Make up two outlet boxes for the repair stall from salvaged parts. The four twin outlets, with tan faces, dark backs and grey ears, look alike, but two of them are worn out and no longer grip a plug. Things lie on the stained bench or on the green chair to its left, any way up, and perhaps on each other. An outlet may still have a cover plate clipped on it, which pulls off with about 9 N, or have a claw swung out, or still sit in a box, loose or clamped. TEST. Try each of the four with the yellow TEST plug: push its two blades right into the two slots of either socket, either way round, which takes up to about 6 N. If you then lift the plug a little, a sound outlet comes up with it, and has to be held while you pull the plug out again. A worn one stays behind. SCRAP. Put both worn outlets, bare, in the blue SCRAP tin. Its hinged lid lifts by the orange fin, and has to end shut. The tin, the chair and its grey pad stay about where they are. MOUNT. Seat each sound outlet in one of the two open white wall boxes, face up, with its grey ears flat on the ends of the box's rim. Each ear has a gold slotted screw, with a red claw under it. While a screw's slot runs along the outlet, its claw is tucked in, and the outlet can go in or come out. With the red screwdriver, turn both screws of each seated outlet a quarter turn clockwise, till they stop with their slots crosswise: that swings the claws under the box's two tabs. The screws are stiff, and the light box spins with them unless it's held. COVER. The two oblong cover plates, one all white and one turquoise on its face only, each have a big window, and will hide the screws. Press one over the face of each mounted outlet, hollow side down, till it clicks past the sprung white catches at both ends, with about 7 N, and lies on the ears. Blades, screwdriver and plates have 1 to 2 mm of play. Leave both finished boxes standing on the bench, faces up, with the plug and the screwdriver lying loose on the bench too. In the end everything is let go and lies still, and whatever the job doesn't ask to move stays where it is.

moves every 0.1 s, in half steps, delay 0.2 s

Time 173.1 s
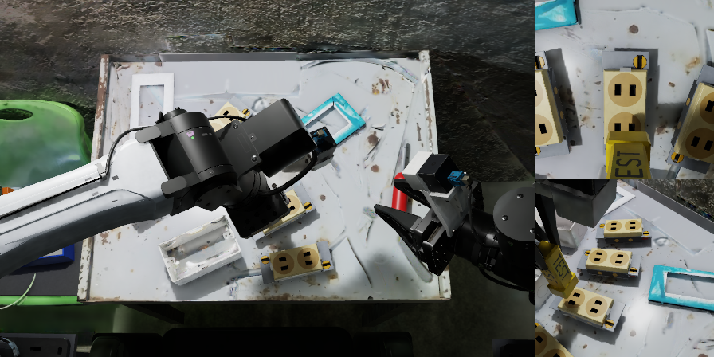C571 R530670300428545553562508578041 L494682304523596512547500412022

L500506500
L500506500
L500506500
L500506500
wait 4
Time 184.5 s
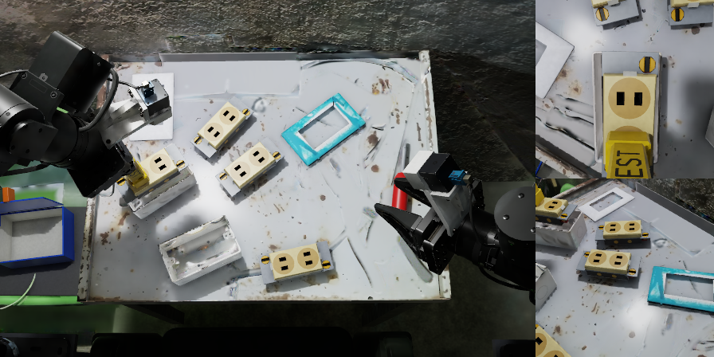C571 R530670301428544553562508578041 L447678316524596515555500417022

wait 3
L501502502
L502504504
L502508504
L502512504
L501516502
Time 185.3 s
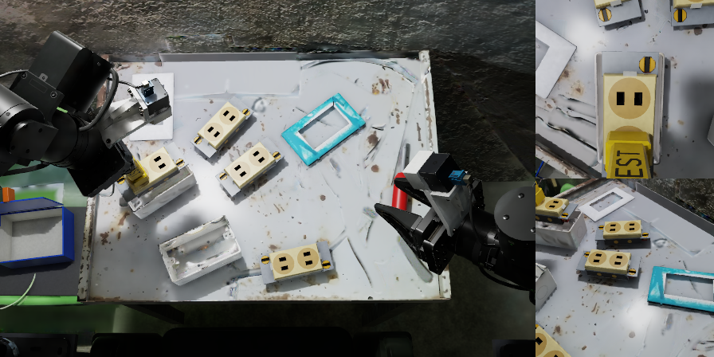C571 R530670301428544553562508578041 L447678316524596516555500417022

L501518502
L501522502
L501524502
L501524502
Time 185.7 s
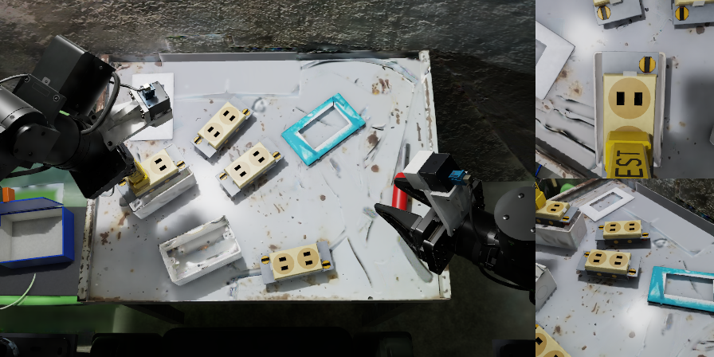C571 R530670301428544553562508578041 L447681316523596515555500417022

L502524504
L503516505
L502512504
L502508504
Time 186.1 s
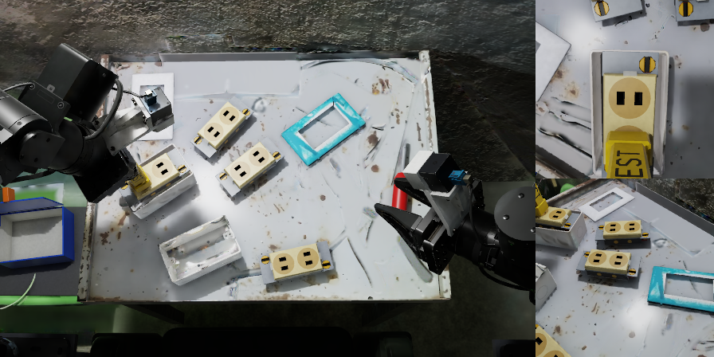C571 R530670301428544553562508578041 L447684316523596516555500417022

L501508502
L501506502
L501506502
L501506502
L501506502
L500506500
L500506500
L500506500
L500506500
L500506500
R474506507491498505460 L500502500
R451510514480496508460 L500498500
